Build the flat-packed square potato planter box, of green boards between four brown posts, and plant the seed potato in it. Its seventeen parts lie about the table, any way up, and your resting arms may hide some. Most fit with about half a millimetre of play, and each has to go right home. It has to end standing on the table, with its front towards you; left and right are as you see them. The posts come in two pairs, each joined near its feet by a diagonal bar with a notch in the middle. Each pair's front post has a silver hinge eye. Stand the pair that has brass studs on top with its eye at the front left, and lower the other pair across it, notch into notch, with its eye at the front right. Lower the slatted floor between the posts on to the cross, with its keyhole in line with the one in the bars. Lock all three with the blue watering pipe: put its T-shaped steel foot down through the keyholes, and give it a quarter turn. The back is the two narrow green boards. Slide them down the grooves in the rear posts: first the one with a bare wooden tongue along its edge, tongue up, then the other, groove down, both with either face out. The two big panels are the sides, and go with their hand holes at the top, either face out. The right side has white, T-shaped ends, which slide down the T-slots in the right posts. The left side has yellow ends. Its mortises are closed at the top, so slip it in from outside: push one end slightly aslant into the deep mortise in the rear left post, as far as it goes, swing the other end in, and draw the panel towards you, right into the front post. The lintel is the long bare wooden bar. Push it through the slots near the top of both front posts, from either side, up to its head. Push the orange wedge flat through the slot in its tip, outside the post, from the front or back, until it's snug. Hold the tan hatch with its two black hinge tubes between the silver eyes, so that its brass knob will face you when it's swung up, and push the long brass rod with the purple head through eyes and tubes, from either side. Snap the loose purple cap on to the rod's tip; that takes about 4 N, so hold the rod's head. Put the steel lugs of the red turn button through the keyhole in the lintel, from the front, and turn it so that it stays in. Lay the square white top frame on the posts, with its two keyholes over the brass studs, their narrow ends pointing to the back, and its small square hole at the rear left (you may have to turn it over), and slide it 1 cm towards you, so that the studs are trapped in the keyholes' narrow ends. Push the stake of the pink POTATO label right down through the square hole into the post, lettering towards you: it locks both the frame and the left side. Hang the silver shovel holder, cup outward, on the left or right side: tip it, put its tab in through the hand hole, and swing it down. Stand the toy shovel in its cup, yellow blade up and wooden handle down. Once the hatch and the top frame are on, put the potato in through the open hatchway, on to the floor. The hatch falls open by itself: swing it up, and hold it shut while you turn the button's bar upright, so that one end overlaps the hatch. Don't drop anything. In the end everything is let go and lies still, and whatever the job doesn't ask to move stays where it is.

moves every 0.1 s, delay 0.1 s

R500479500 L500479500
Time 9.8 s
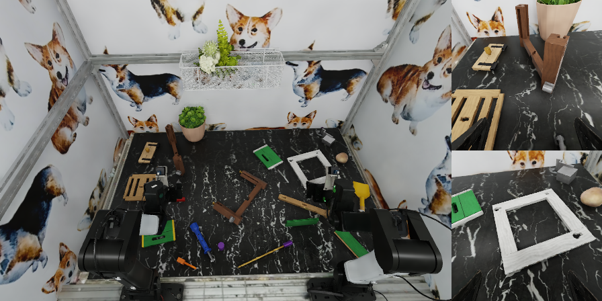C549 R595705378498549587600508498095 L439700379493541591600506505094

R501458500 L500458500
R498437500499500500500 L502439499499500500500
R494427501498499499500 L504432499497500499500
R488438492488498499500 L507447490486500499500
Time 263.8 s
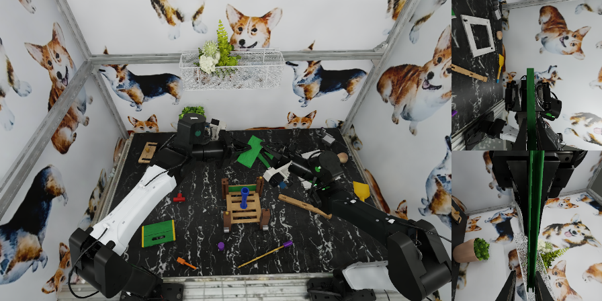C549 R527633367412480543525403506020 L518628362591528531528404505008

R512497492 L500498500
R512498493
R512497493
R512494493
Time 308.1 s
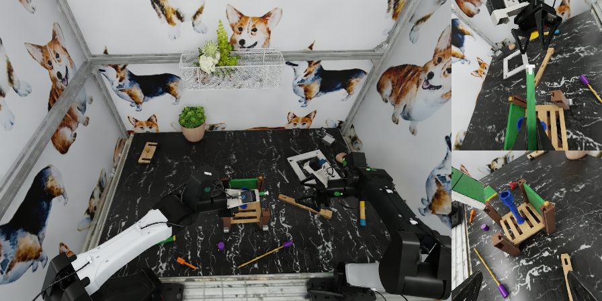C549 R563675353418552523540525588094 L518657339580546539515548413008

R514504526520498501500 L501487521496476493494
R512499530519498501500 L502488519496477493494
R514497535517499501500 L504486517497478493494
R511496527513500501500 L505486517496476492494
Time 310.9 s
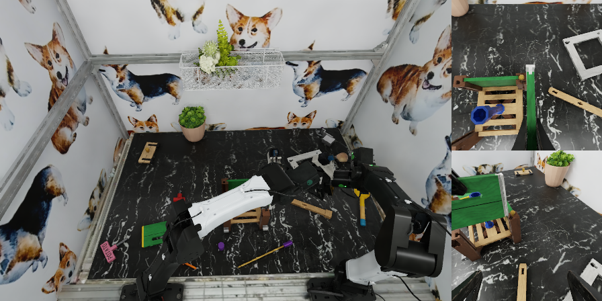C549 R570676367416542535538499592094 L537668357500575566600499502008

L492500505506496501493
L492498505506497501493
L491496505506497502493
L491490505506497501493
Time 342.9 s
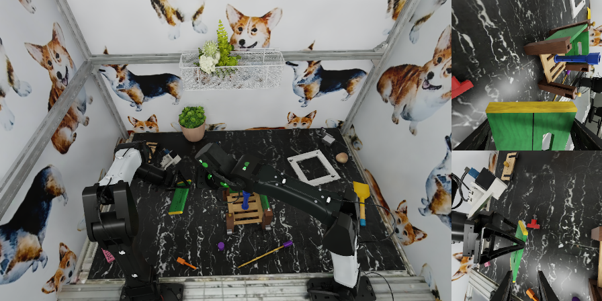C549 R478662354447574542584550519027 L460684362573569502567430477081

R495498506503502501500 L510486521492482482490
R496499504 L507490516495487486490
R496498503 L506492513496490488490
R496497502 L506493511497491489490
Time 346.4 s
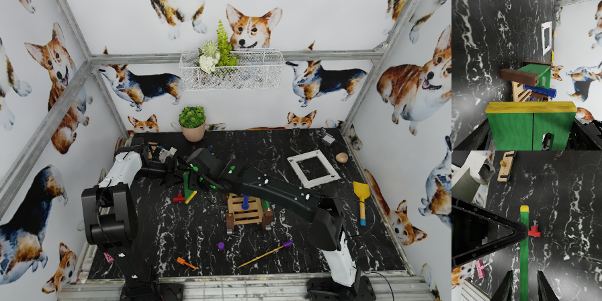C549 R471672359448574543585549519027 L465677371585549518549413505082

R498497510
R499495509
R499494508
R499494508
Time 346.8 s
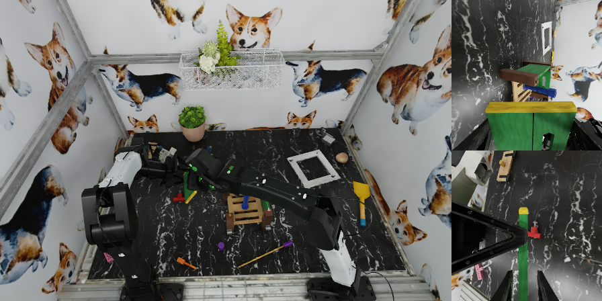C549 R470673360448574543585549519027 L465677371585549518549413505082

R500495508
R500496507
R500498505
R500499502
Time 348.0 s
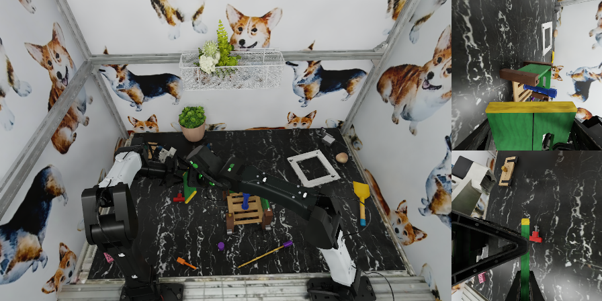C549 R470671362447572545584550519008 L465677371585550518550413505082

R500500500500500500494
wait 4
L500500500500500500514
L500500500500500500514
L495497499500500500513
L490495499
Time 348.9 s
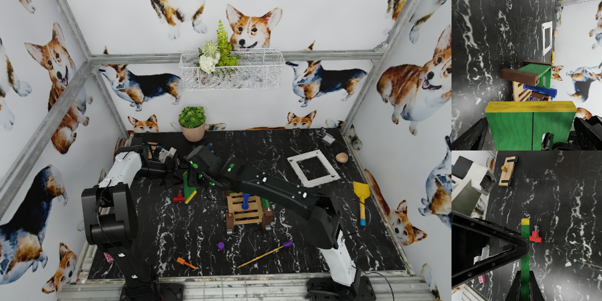C549 R470671362447572545585550519008 L465677371585550518550413505094

L485492499
L483489501
L485490501
L488494500
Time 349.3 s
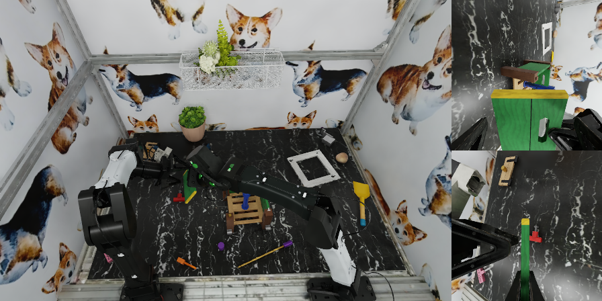C549 R470671362447572545585550519008 L461674370585550519550413506094

L490498500
L491499501
L490500502
L490500502
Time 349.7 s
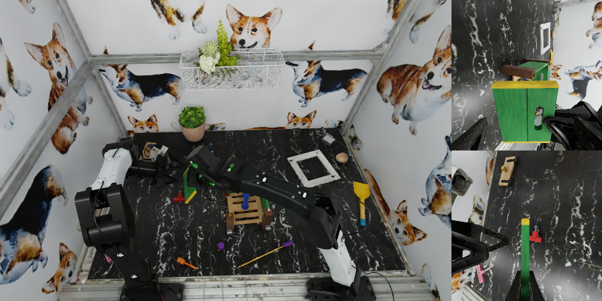C549 R470671362447572545585550519008 L459672369585550519550413505094

L492502503
L494503503
L497505504
L497505505
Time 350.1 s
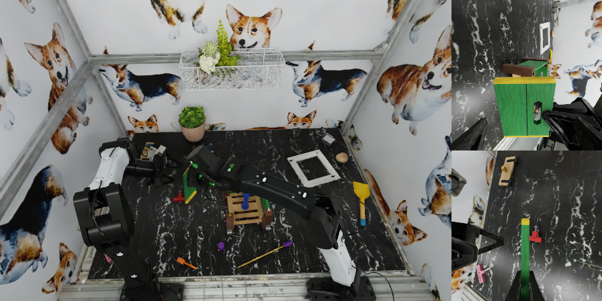C549 R470671362447572545585550519008 L457671368585550518550413504094

L497505505
L497505506
L497505505
L498503503
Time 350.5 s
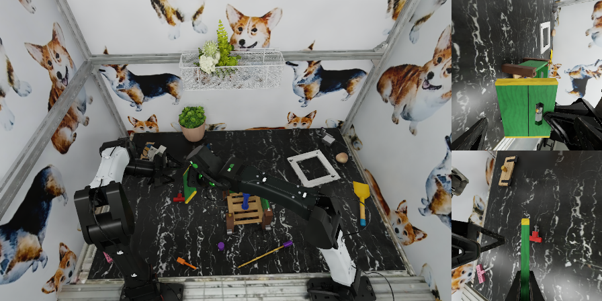C549 R470671362447572545585550519008 L457672369585549518549413505094

hold
hold
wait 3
R508509492499503493494
R516519485499506486494
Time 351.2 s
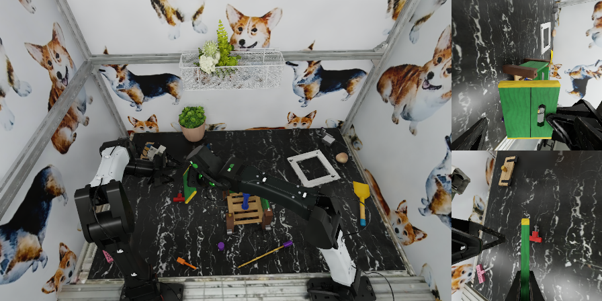C549 R470672362448572545585550519008 L456672369585549518550413504094

R525527481499509480494
R529532477499511476494
R533536478498512474494
R537538481498514473494
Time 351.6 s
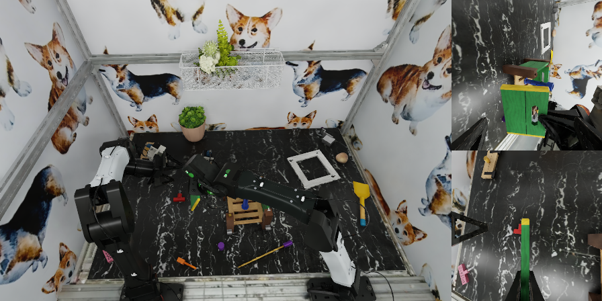C549 R475677356461579547592536515008 L456672369585549518550413504094

R540538482499515473494
R541534483500514474494
R533524487500511479494
R531518491501510483494
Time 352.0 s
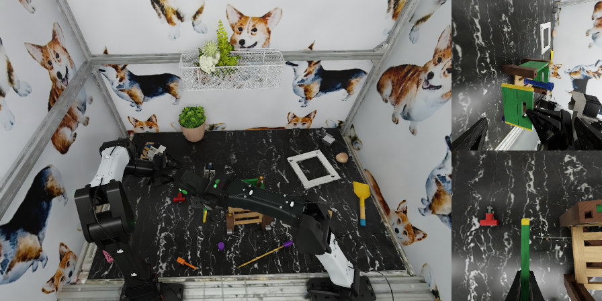C549 R482687351485586548599515505008 L456672369585549518550413504094

R530515494501509486494
R527512496502507488494
R527513497501505490494
R526513498501504491494
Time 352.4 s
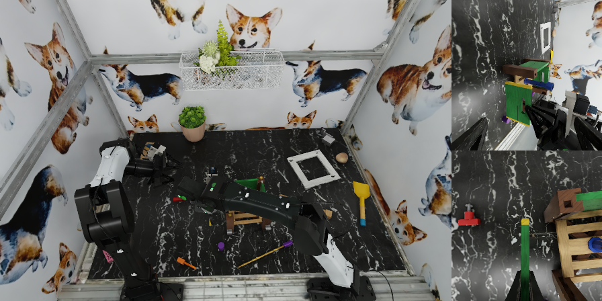C549 R487690349495587549600506499008 L456672369585549518550413504094

R525510499501503493494
R518500501502503497494
R516494502503503499494
R515489503504502500494
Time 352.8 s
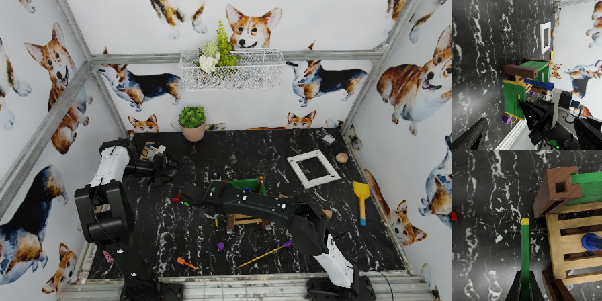C549 R491697348501588547600499499008 L456672369585549518550413504094

R518489503504502500494
R519490504503502500494
R517491504503502499494
R514490504503502499494
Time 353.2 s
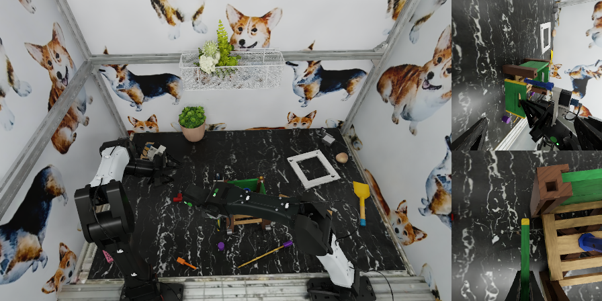C549 R493697348501588547600500498008 L456672369585549518550413504094

R511490502503502499494
R511490501503501499494
R512490501503501498494
R513490500503501498494
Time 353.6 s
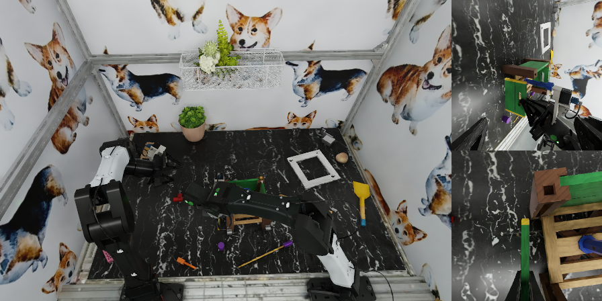C549 R493698349500588547600501498008 L456672369585549518550413504094

R510489501503501499494
R508492501
R505498500
R504503500
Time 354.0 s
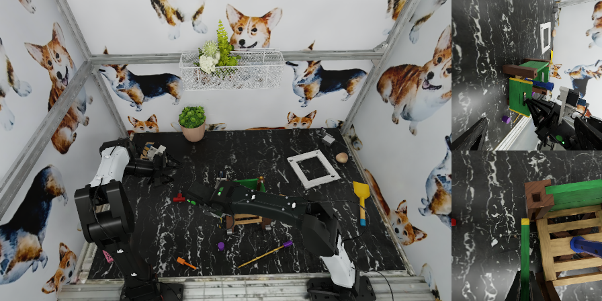C549 R495694349500586550600502498008 L456672369585549518550413504094

R504504499
R502503499
R501503499
R500502500
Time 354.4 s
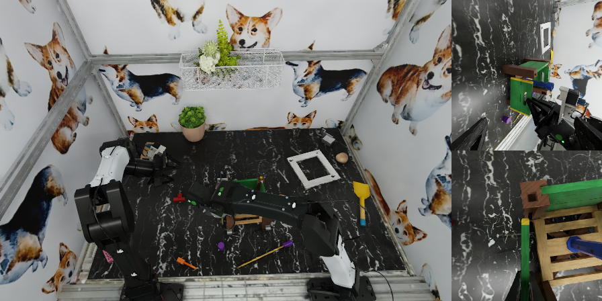C549 R496694349501586550600500497008 L456672369585549518550413505094

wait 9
R501501502
R504501504
R506501505
R506501505500499499494
R502498503
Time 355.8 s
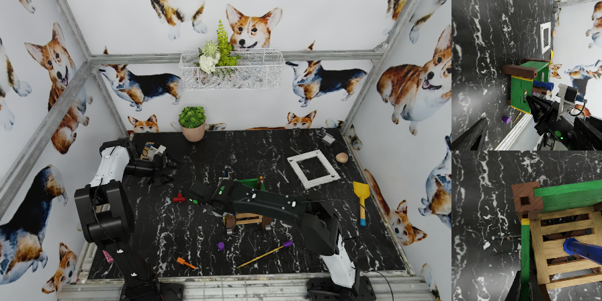C549 R498696350503587550600499496008 L456672369585549518549413505094

R500496501
R500496501
R500496501
R499496501
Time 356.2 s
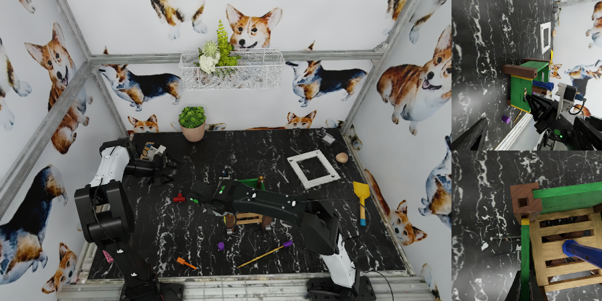C549 R498696351503587550600498497008 L456672369585549518549413505094

R500496501
R500496501
R499496500
R499496500
R499496500
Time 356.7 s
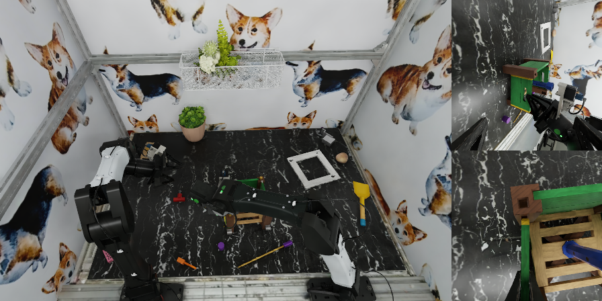C549 R498696351503587550600498498008 L456672369585549518549413505094

R499498500
hold
hold
hold
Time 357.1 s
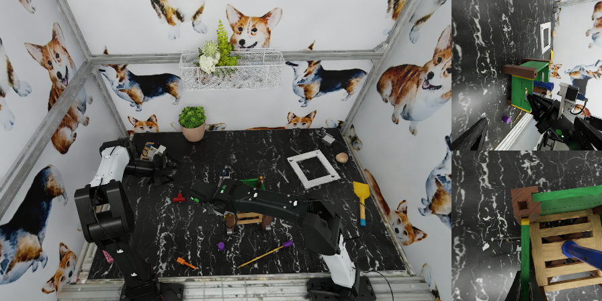C549 R498695351502586550600499498008 L456672369585549518549413505094

R499500499500499501494
R499499499
hold
hold
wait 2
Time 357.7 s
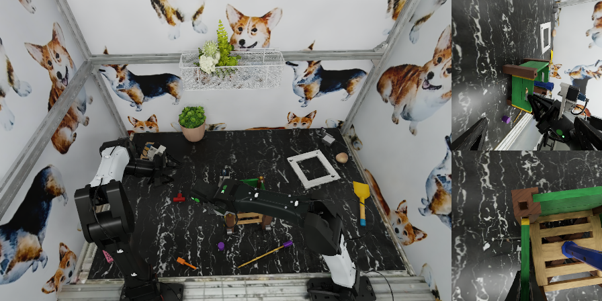C549 R498695351501586550600499498008 L456672369585549518549413505094

hold
R499501500
R500501501
R500501503
R500501504
R501501504
R501500504
R500501503
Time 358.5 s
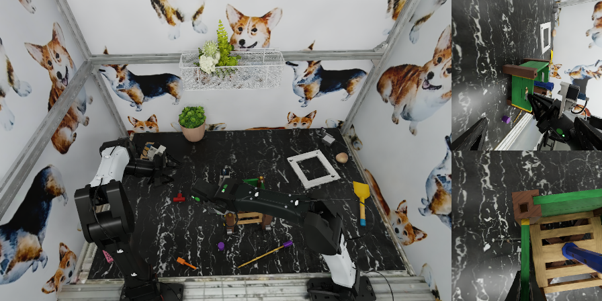C549 R498695352501586550600500499008 L456672369585549518549413505094

R500501502
R500501502
R499502501
R498501501
R498500501
R499501503500500501494
R500501505
R500501505
R500501504
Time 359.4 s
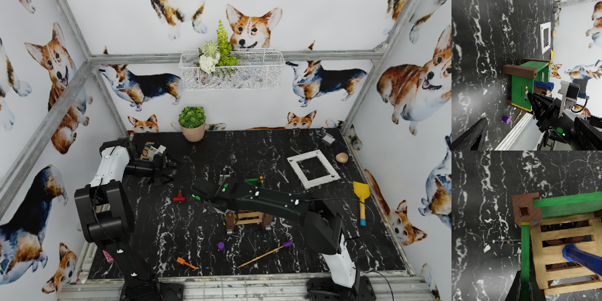C549 R498695353500586550600500499008 L456672369585549518550413505094

hold
hold
hold
R502501503500495500494
R503501506500492500494
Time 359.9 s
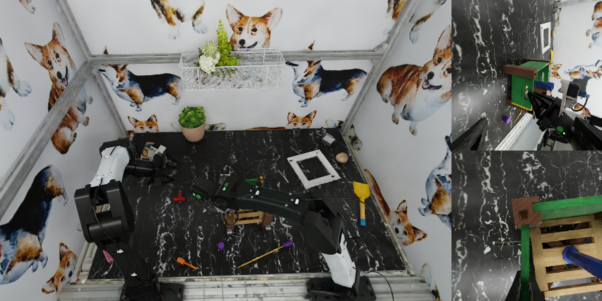C549 R498695353500586550600500499008 L456672369585549518550413505094

R504500505500489500494
R504500505501487499494
R502501501501490499494
R500501498501493499494
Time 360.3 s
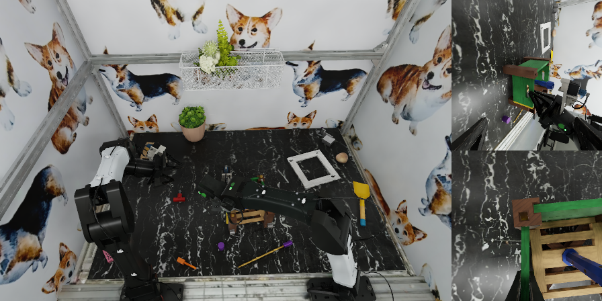C549 R500695354495587549600501508008 L456672369585549518550413505094

R498501495501496499494
R498501493
R499501494
R499500495
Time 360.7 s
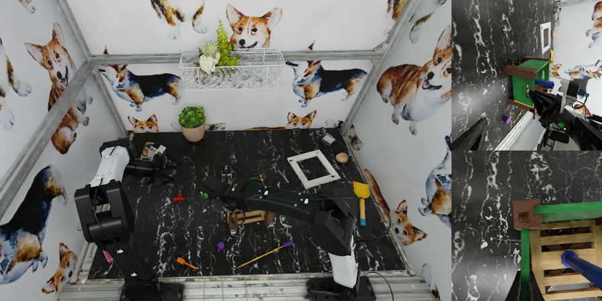C549 R501695354493586550599501512008 L456672369585549518550413505094

R499500495
R499500495
R499500495
R499500495
R499500495
R499501496
R500500496
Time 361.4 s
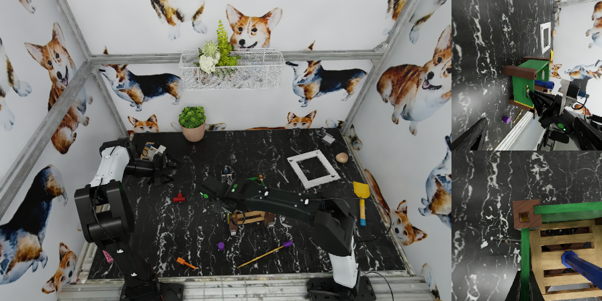C549 R501695353493586550599500512008 L456672369585549518550413505094

R500501497
R500501498
hold
hold
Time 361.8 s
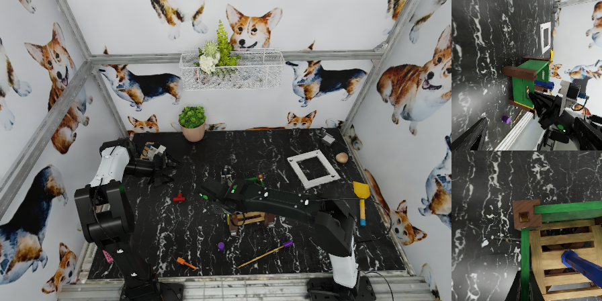C549 R500695353493586551599500512008 L456672369585549518550413505094

hold
R501500502499499500494
R501500504499498500494
R502500505499495500494
R503500505500492500494
R503500505500493500494
R501500505500495500494
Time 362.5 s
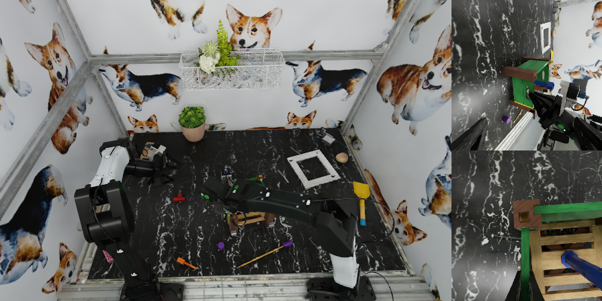C549 R501695352491586550599501516008 L456672369585549518550413505094

R500500506500497500494
R500500506
R500500506
R500500506
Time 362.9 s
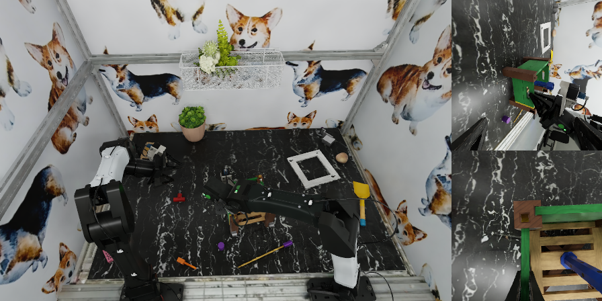C549 R501695352490587549598500519008 L456672369585549518550413505094

R499500505
R499500505
R499500503
R499500502
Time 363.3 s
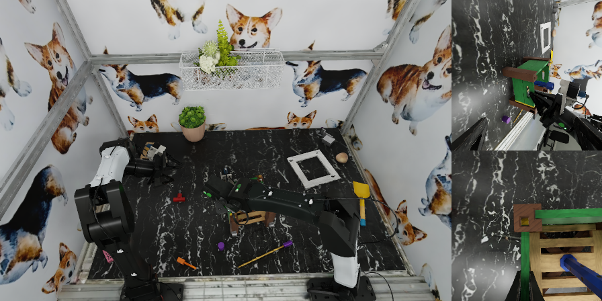C549 R501695353490587548598501520008 L456672369585549518550413505094

R499500502
R499500502
R499500502
R499500502
R499500502
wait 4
R501500499501497500494
R502500496501494500494
R502500496501495500494
R502500494500496500494
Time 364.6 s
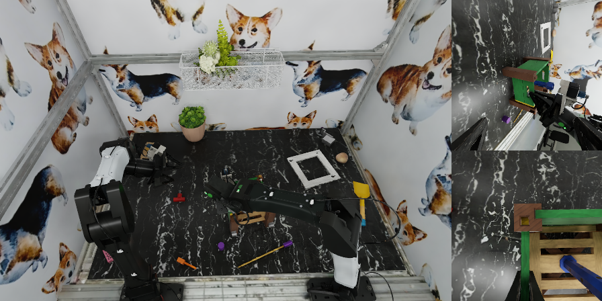C549 R501695353488586549598501522008 L456672369585549518550413505094

R501500491
R502500488
R502499488
R502499489
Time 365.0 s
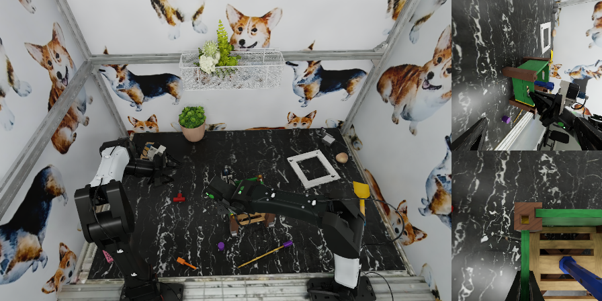C549 R502695353487585550597501523008 L456672369585549518550413505094

R502499490
R503499490497499499494
R503499490497499499494
R503499490
R503499491
R503500493
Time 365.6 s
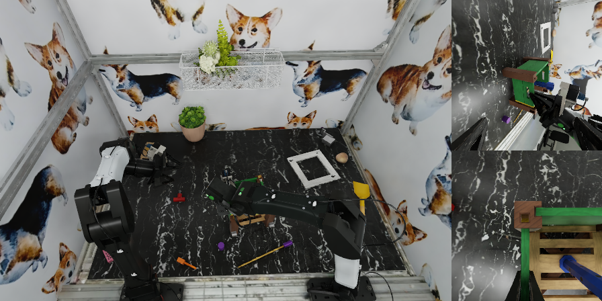C549 R502695351487585550597501524008 L456672369585549518550413505094

R503500496
R503500497
R502501498
R502501499
